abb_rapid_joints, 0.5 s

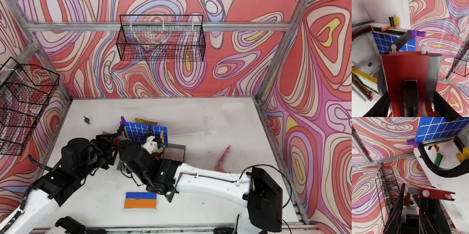R joints 70 93 73 -3 27 111, 248 126 270, 72 60 -34, -37 -8 -93, 21. L joints -26 49 39 -15 -1 -96, 283 165 234, 82 -38 -43, 43 -8 90, 56. Camera -120 -59 872, 64 -1 -77, -1 -100 0
T_ROB_R: MoveAbsJ [69.9,93.3,73.0,-3.0,27.4,111.0], vmax, fine, tool0;
T_ROB_R: g_MoveTo 20.8;
T_ROB_L: MoveAbsJ [-26.2,48.6,38.6,-15.3,-0.8,-95.9], vmax, fine, tool0;
T_ROB_L: g_MoveTo 56.4;

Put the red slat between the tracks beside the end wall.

T_ROB_R: g_MoveTo 22.1;
T_ROB_L: MoveAbsJ [-27.6,50.2,35.9,-4.0,-2.5,-103.3], vmax, fine, tool0;
T_ROB_L: g_MoveTo 15.2;
